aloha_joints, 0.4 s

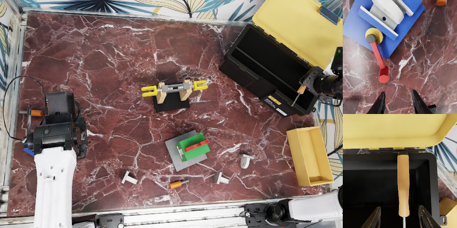R joints -8 101 92 -53 13 26, 426 -404 182, 40 -28 -87, -61 -79 -2, 52. L joints 7 80 60 -59 0 -89, 268 336 112, 16 2 -99, 98 8 17, 37. Camera 153 197 857, 23 -18 -96, -4 -98 17
[0.118, 1.397, 1.048, -1.035, -0.002, -1.554, 0.39, -0.144, 1.768, 1.611, -0.929, 0.222, 0.462, 0.55]

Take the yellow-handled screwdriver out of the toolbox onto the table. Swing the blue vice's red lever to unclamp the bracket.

[0.227, 1.488, 1.011, -1.068, 0.147, -1.649, 0.38, -0.152, 1.774, 1.627, -0.954, 0.247, 0.452, 0.55]
